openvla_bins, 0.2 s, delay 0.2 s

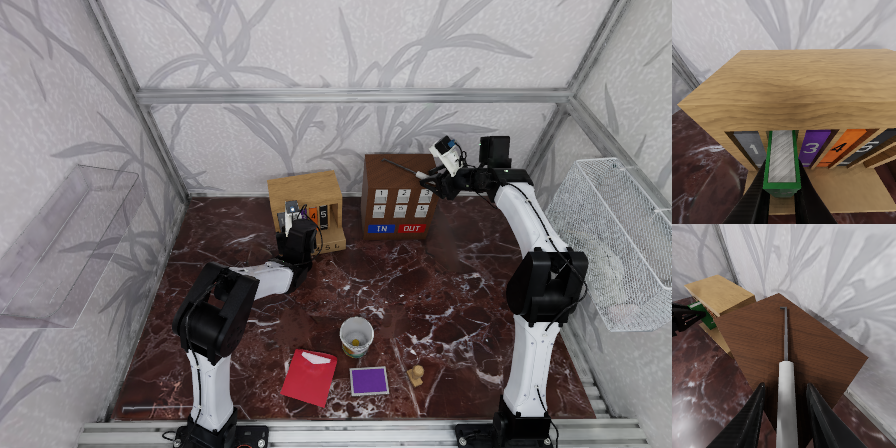R 251 -124 942, -66 -13 74, 63 -62 46, 44. L -119 5 992, -19 -49 85, 98 -15 13, 22. Camera 889, 0 -64 -77

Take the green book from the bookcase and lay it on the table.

138 129 118 127 129 128 123 131 140 114 128 128 128 0
